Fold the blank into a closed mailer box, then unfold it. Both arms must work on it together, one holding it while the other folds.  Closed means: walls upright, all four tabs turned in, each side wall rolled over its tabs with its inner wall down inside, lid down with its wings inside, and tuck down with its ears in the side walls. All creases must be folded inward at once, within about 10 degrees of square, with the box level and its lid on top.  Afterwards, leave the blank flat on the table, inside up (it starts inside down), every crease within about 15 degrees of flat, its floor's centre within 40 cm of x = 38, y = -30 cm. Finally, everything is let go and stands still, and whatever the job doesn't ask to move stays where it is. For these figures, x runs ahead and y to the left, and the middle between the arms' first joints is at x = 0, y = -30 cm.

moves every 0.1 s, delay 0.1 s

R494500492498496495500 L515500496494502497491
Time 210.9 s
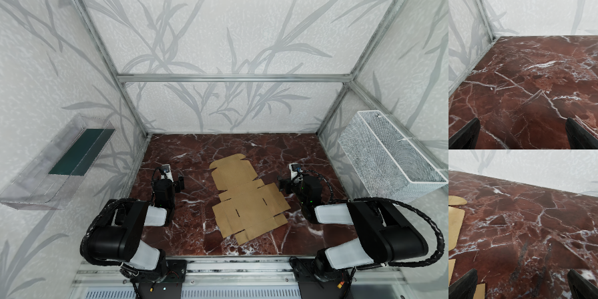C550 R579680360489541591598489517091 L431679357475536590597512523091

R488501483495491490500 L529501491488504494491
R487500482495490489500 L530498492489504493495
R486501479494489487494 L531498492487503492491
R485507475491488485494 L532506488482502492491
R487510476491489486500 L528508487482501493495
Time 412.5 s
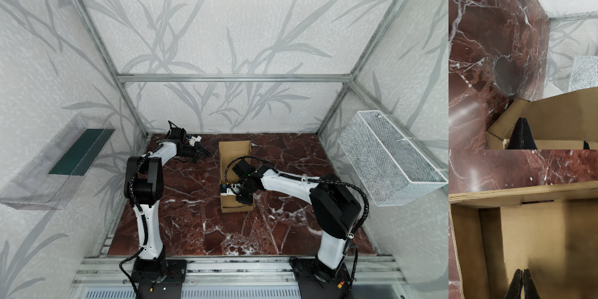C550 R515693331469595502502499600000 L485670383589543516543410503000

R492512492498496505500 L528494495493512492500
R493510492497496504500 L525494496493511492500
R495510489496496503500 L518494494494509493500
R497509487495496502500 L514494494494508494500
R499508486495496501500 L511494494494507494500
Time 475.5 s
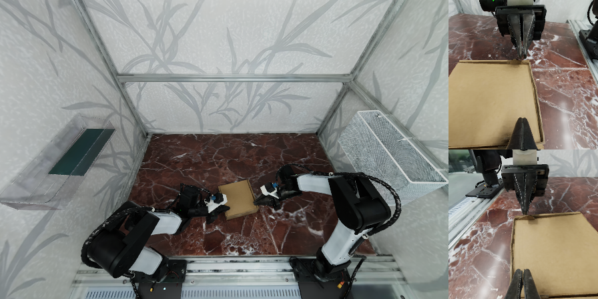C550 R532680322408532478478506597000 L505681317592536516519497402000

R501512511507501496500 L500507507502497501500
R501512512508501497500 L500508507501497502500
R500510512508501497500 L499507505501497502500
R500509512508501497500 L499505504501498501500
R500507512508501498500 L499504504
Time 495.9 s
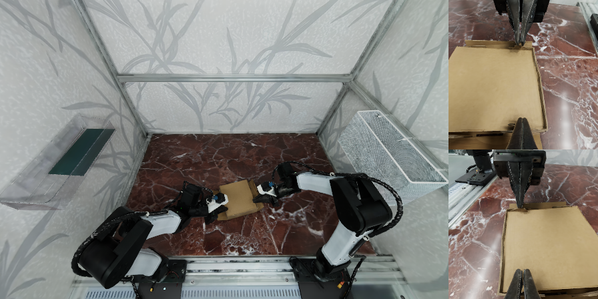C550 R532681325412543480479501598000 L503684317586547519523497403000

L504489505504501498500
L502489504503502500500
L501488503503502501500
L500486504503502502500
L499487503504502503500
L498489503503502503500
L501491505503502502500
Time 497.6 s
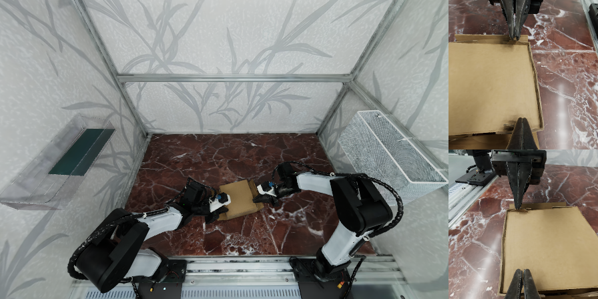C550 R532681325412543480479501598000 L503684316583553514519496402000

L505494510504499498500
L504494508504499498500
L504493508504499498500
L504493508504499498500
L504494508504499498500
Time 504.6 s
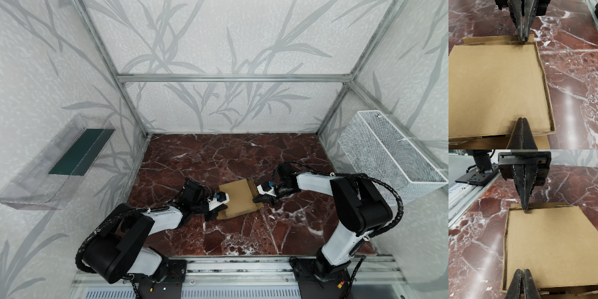C550 R532681325412542481479500598000 L502685320585550518520501402000

R499511501499500504500 L497510495495500503500
R500512502 L497510496495500503500
R500513502498500501500 L497510497495500503500
R501511502 L498509498496500502500
R502511502499501499500 L498509499496500502500
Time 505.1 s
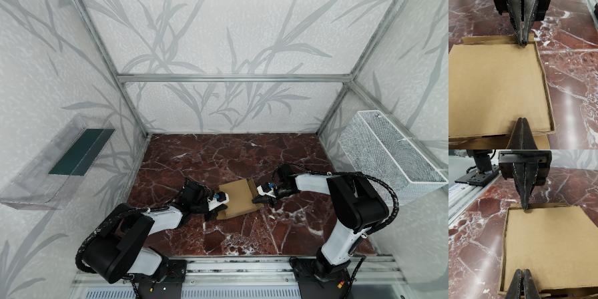C550 R532683325410540480478500598000 L502685319585550518520501402000

R502511503 L498509500496500502500
R501511504 L497509501496500503500
R501511505498501498500 L497509502496499503500
R501511506498501498500 L497509503496499503500
R501510508498501498500 L497509504496499502500
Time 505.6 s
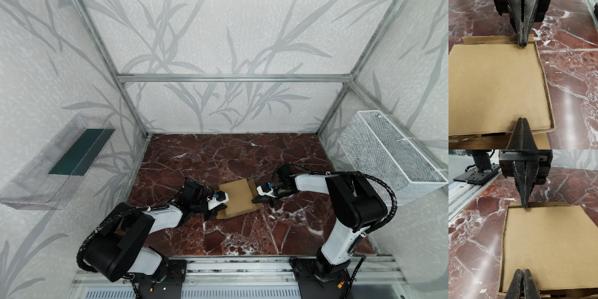C550 R532684325410540481479499598000 L502685320585550517519500402000

R500509509498501497500 L497508504497500502500
R500508511 L498508504497499502500
R501509510499501497500 L497508506498499503500
R501510507498501497500 L497508506498498503500
R502510505497501497500 L497508506498498503500
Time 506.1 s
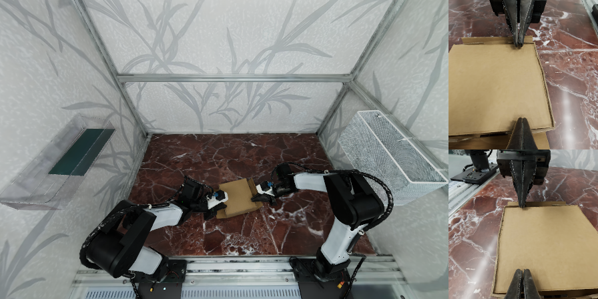C550 R531684327410540481479498598000 L502685321585550515518499402000

R502509504498501497500 L498508505498498503500
R502509504498501497500 L498508505498497503500
R502509504498501497500 L498508505498497504500
R502509504498501497500 L498508505499497504500
R502509504498501497500 L497508506499497504500
R502509504498501497500 L498508505499497503500
R502509504498501497500 L498507505499497503500
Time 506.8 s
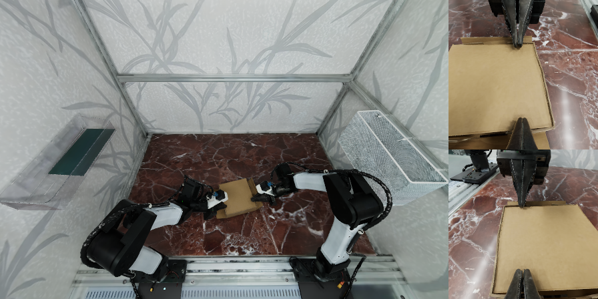C550 R531685328410540481479498598000 L502685321586550514517498402000

R502509503498501497500 L498507505499497503500
R503508502499501497500 L498508505499497504500
R503508501499500496500 L498508505499497504500
R503508501500500496500 L498508505499497503500
R503508501500500496500 L498507505498497503500
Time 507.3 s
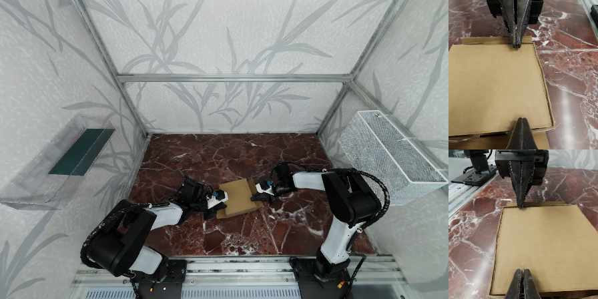C550 R531685328410539480479500598000 L502685321586550514517498402000

R503508500501500497500 L498507505499497503500
R503508500501500497500 L498508505499497504500
R503508500501500497500 L498508505499497504500
R503508500501500497500 L498508505499497503500
R502508500501500497500 L498507505498497503500
R502508500500500497500 L498508505498497503500
R502508500500500497500 L498508505499497504500
R502508500500500496500 L497508505499497504500
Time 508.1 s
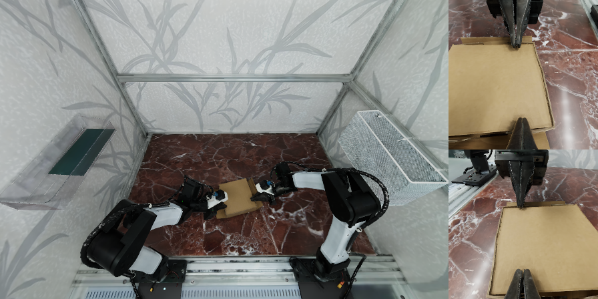C550 R531685328410539480478501598000 L502685321586550514517498402000

R502508500500500496500 L498508505499497504500
R502507500500500497500 L498508505498497503500
R503507500501501497500 L498507505498497503500
R502503500500500498500 L498503504499498503500
R500498500 L499498502499499502500
R499494500500500499500 L500493501500499501500
R498490500500500500500 L501489500500500500500
R499487500 L502487501
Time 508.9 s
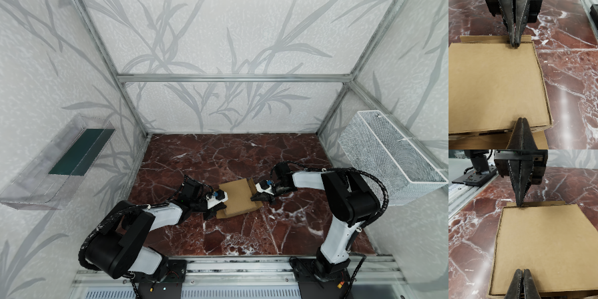C550 R531685328410539480478501598000 L501685320585551513518497402000

R499485500 L503485504
R499483500 L504483507504500498500
R499480501 L505481509505500497500
R497480498502500497500 L511481510505498500500
R495481495504500493500 L516480511506496502500
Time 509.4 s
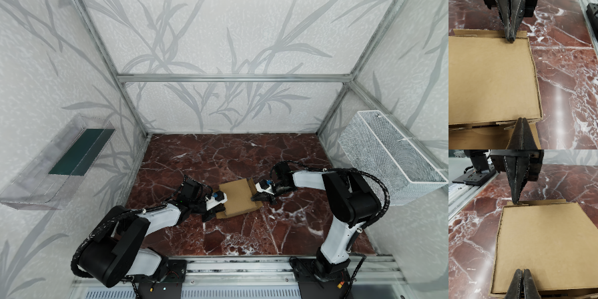C550 R531684328411541479479503598000 L500685317584554511518493402000

R494483492505499489500 L519481513506493505500
R493485490505499487500 L519482514505491506500
R495490489503500485500 L518484516504489507500
R496491490503501485500 L517485517504489506500
R498491494502501490500 L513484517505490504500
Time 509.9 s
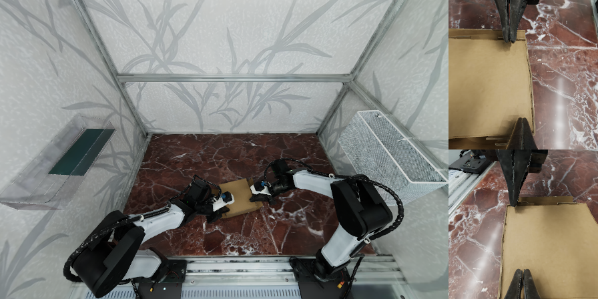C550 R529682325420556480477501597000 L505684316577562514522495403000

R498492496502501495500 L511486516505492501500
R498494497 L510488515506494498500
R496494497 L512487515506496496500
R495495495 L513488513506497495500
R494496494502500503500 L515490512506498495500
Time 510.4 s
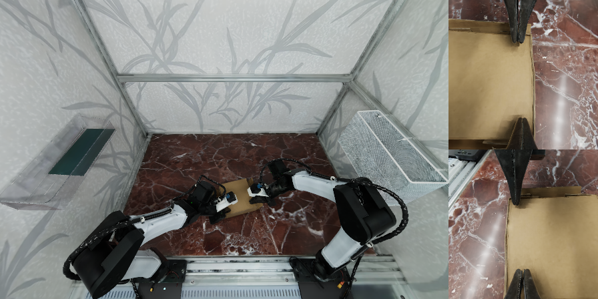C550 R529683324425563481478502597000 L506685316572567517527495404000

R494496494502500503500 L515491512507498495500
R494493496502500503500 L513490512506498495500
R495490499502500503500 L511489512506498495500
R496489499502500504500 L509489511506498496500
R496489499502500504500 L509489511506498496500
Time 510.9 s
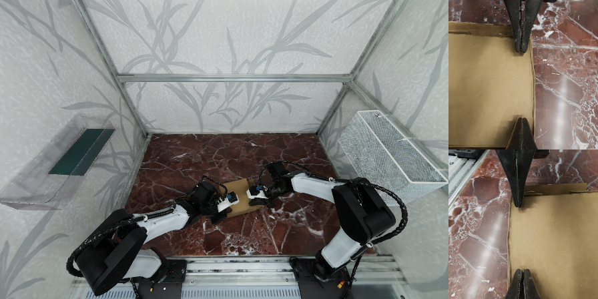C550 R529685323425564481478503597000 L507685316572567518528496404000

R496489499502500504500 L509490511505498496500
R496489499502500503500 L509489511505498496500
R496489498502500503500 L509490510505498496500
R496489498502500503500 L509489511505498496500
R496489498502500504500 L509489510505498496500
R496489498502500504500 L509489510505499496500
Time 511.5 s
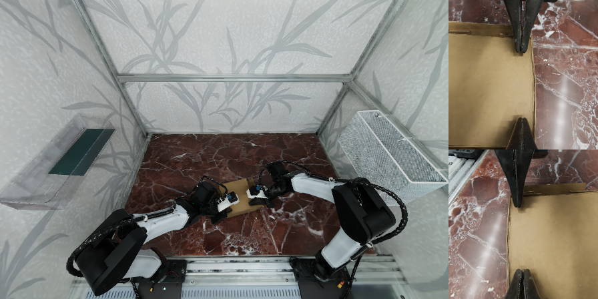C550 R528685323425564481478503598000 L507685316572567518528496404000

R496489498502499504500 L509490510505499496500
R496489498502499504500 L509490510505499496500
R496489498502499503500 L509490510505499496500
R496489498502499503500 L509490510505499496500
R496489498502499504500 L509490510505499496500
R496489498502499504500 L508489510505499496500
R496489498502499504500 L507490509505499496500
R496489498502499503500 L506491507504499497500
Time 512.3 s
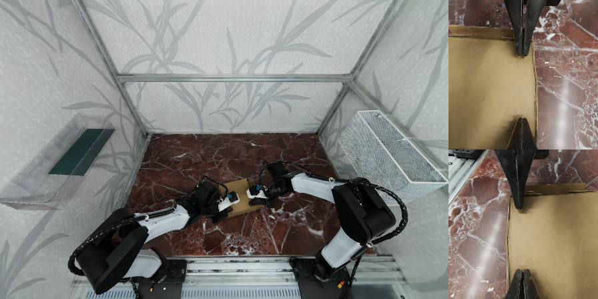C550 R528685323425564482478503598000 L508685317573565520528498404000

R496489498502499503500 L505493506503499497500
R496490498502499503500 L504494504
R497490498502500503500 L503495504
R497490498502500503500 L502496503
R497491498502500503500 L502496503
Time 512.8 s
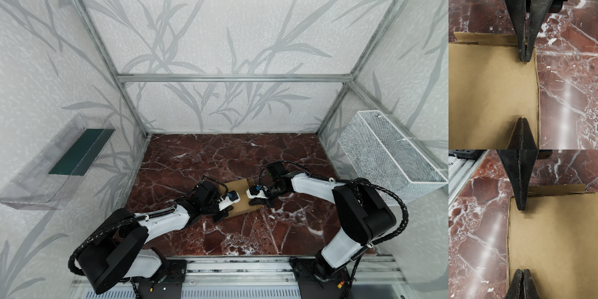C550 R528685323425564482478502598000 L509684318574564521529499404000

R497491498502499503500 L502496503
R497492498501499503500 L502496503
R497492498501499503500 L502496503
R500495500501500503500 L499501502
R502498501501500503500 L496505502
R504502502502500501500 L493510502500499501500
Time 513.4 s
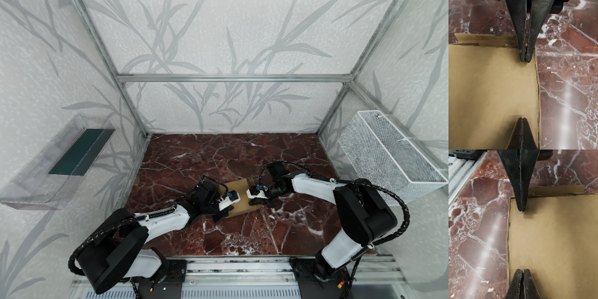C550 R528684323425564482478502598000 L509684318574563522529499404000

R505505503502500499500 L492512500499499503500
R506509504502501497500 L492511501499498503500
R507511504502501495500 L490514501499498504500
R506510503502501496500 L489514501498498504500
R507513504502502494500 L488516500498498506500
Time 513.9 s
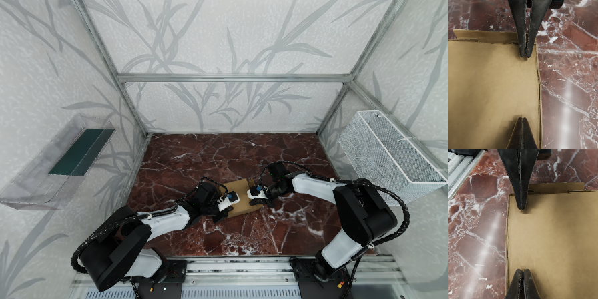C550 R529685323426565483478500598000 L509685319574563522529499404000

R508515505502502493500 L486519499497497507500
R509517505502502492500 L485520498497497508500
R509517505502502492500 L483523498496497509500
R509517505502502492500 L482525498496496509500
R509516505502502492500 L480527498495496510500
R509516505501502492500 L480527497495496510500
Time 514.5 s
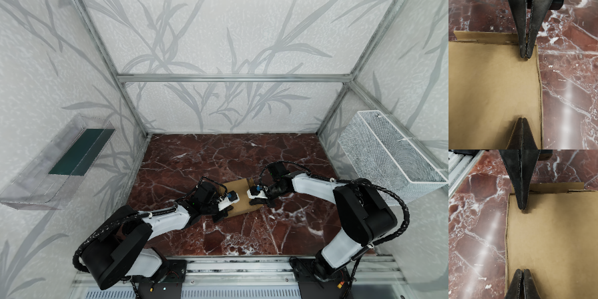C550 R529685323426565483478500598000 L509685319575562522528500404000

R509517504501502492500 L480527496494496511500
R509516504501502492500 L480527496494495511500
R509516505502502492500 L480527495494495511500
R509516504502502492500 L480527495494495511500
R509516504501502492500 L480527495494495511500
R509516504501502492500 L480527495494495511500
R509516505501502492500 L480527495494495511500
R509516505502502492500 L480527495494495511500
R509516505502502492500 L480527495494495511500
R509516505501502492500 L480527495494495511500
R509516504501502492500 L480527496494495511500
R509516506501502492500 L480527497494495511500
R509516507501502492500 L480527498494495511500
R508516508502502492500 L479527499494495511500
R508516508502502493500 L479527499494496511500
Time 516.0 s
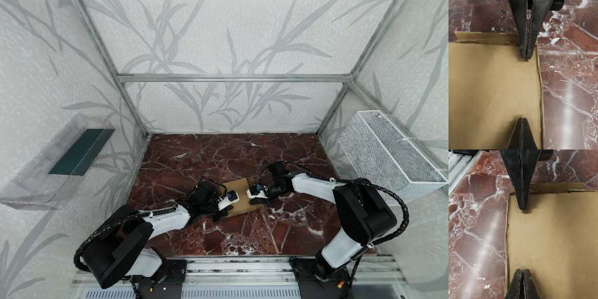C550 R529685324426565484478500598000 L509685320575562522529500404000

R508517508501502493500 L479527499494496511500
R508517508501502493500 L479527499493496511500
R509517506501502492500 L480528497493496511500
R509517504500502492500 L481528495492496511500
R510517502500502492500 L481528493492496511500
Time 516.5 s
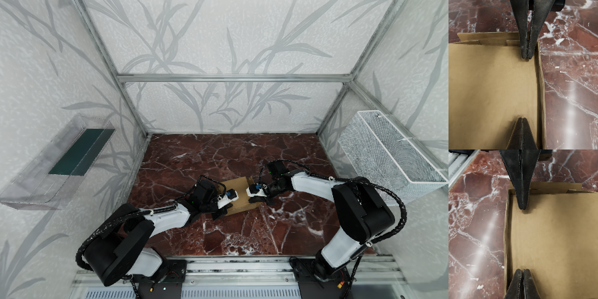C550 R528685326425565485479498598000 L508685322575561524529502404000

R510517501499502492500 L481528492492496511500
R510517501499502492500 L481528492492496511500
R510517501499502492500 L481528492492496511500
R510517501499502492500 L481528492492496511500
R510517501499502492500 L481528492492496511500
R510517501499502492500 L481528492492496511500
R510517501499502492500 L481528492492496511500
R510517502499502492500 L481528493492496511500
R509517503499502492500 L481528494492496511500
R509517504499502492500 L481528494492496511500
R509517504499502492500 L481528495492496511500
R510517503499502492500 L481528493491497511500
R510517501499502492500 L481528492491497511500
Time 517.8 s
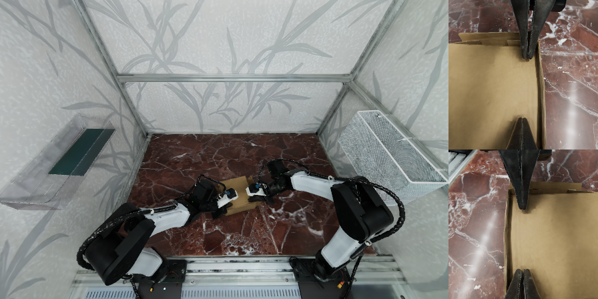C550 R528685327425565485479497598000 L508685323575561525530502405000

R510517500499502492500 L482528491491497511500
R510517500499502492500 L482528490491497511500
R510517499498502492500 L482528490491497511500
R510517499498502492500 L482528490491497511500
R510517500498502492500 L482528490491497511500
R510517499498502492500 L482528490491497511500
R510517500499502492500 L482528490491497511500
R510517499498502492500 L482528490491497511500
R510517499498502492500 L482528490491497511500
R510517499498502492500 L482528490491497511500
R511517498498502492500 L482528489491497511500
R511517497498502492500 L483528488491497511500
R511517496498502492500 L483528486491497511500
R512517494498502492500 L483528485491497511500
R512517493498502492500 L483528485491497511500
R512517492498502492500 L483528484491497511500
R512517492498502492500 L483528484491497511500
R512517492498502492500 L482528484491497511500
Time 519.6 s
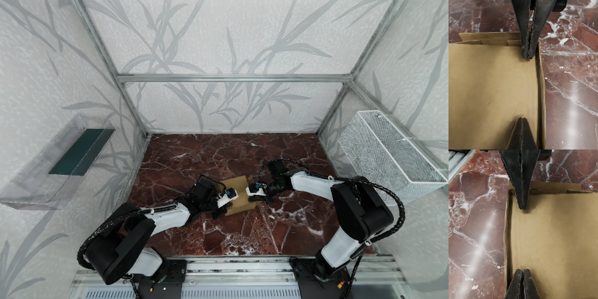C550 R528685328425565486479496598000 L508685323575561526530503405000

R512517492497502492500 L482528484490497510500
R512517492497502492500 L482528484490497510500
R512517492497502492500 L482528484490497510500
R512517492497502492500 L483528484490497510500
R512517492496502491500 L482528484490497510500
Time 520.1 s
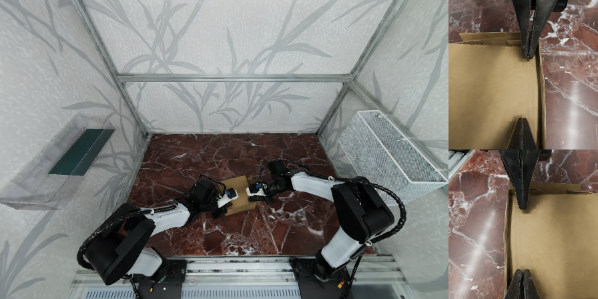C550 R528685328425565487479495598000 L508685323574561526531503405000

R512517492496502491500 L482528484490497510500
R512517492496502491500 L482528484490497510500
R512517492496502491500 L483528484490497510500
R512516491496502492500 L483527483490498510500
R512516490496501492500 L484527482490498510500
R512516489495501492500 L485526481490499510500
R511515488495501493500 L486525481490499509500
R511515486495501493500 L487525480490500509500
R511514486494501493500 L488524479490500508500
R511514486494501493500 L488524479490500508500
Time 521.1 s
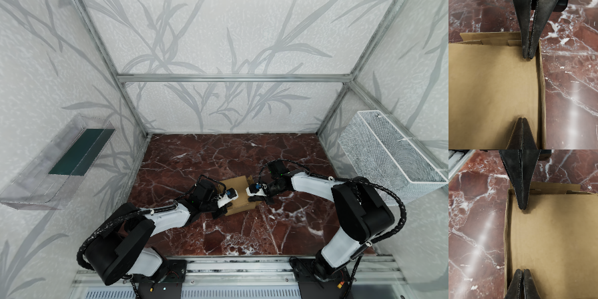C550 R528685327425565487479495598000 L508685323574562527531504405000

R511514486494501493500 L487525480490500509500
R511514486494501493500 L487525480490500508500
R511514486494501493500 L487525480490500508500
R511514486494501493500 L487525480490500508500
R511514486494501493500 L487525480490500508500
R511514487494501493500 L487525480490500508500
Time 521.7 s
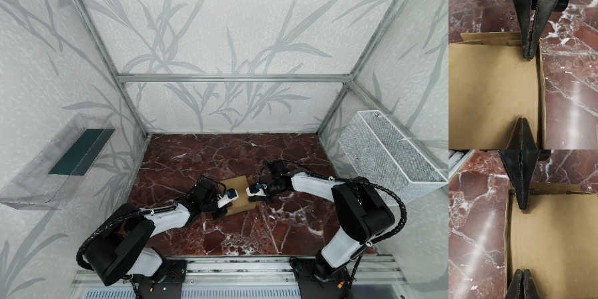C550 R528685327425565487479495598000 L508685323574562527531504405000

R512514487494501493500 L487525480490500508500
R511514487494501493500 L487525480490500509500
R511514486494501493500 L487525480489500509500
R511514485494501493500 L487525479489501508500
R511514484493501494500 L488525478489501508500
R511514483493501494500 L488525477489501508500
R511514483493501494500 L489525477489502508500
R511514482492500494500 L489525476489502508500
R511513482492500494500 L489525476489502508500
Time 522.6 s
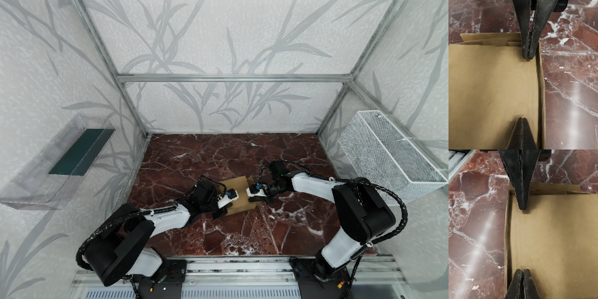C550 R528685327424564487479495598000 L508685323574561527531504405000

R511514483492500494500 L489526476489502508500
R511514483493501493500 L488526477489501508500
R510514484493501493500 L488526477489501508500
R510514484493501493500 L488525478489501508500
R510513485493501494500 L487525479489501508500
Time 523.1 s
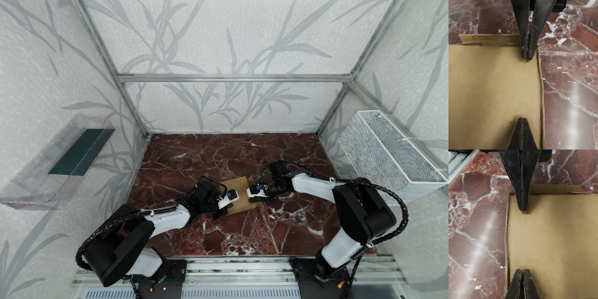C550 R528685326424564487479495598000 L508685322574561526530504405000

R510513485493501494500 L487525479489501508500
R510513485493501494500 L487525479489501508500
R510514486493501493500 L487526479489501508500
R510514486493501493500 L487526479489501508500
R510514486494501493500 L487526479489501508500
R510514485493501493500 L487525479489501508500
R510513484493501494500 L488526478489501508500
R510513483493501494500 L488526477489501508500
R511514482493501493500 L488525476489501508500
R510514484494501493500 L487525477489500509500
R510513485494501493500 L487526479489500509500
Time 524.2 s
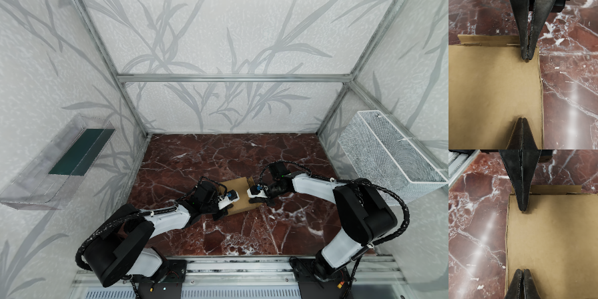C550 R529685325424564486478496598000 L509685321575561525529504404000

R510513486494501493500 L486525480490500509500
R509513487494501493500 L486525481490500509500
R509513487494501493500 L486525481490500509500
R509513487494501493500 L486525481490500509500
R509513487494501493500 L486525481490500509500
R509513487494501493500 L486525481490500509500
R509513487494501493500 L486525481490500509500
R509513487494501493500 L486525481490500509500
R509513487494501493500 L489521484491500507500
R509513487494501493500 L491516487493500506500
R509513487494501493500 L493512490495500504500
R509513487494501493500 L496507493496500503500
R509513487494501493500 L498503496498500501500
R509513487494501493500 L501498499500500500500
R509513487494501493500 L501496499
R509513487494501493500 L501494499
R509513487494501493500 L500492499
R509513488495501494500 L500490499
R509513488495501494500 L500486500
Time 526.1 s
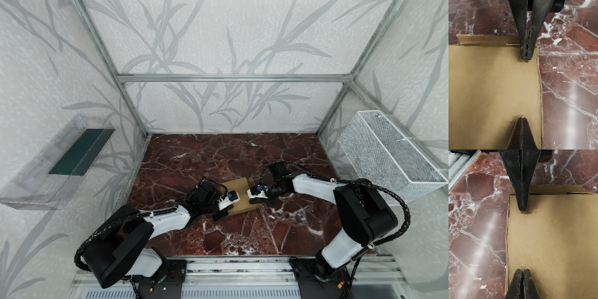C550 R529685325424564486478497598000 L509685320575562524529503404000

R509513488495501494500 L501482501
R509513489495501493500 L502479503
R509513489495501493500 L502478503
R509513489495501494500 L487483505500501498514
R509513489495501494500 L472487506499502497510
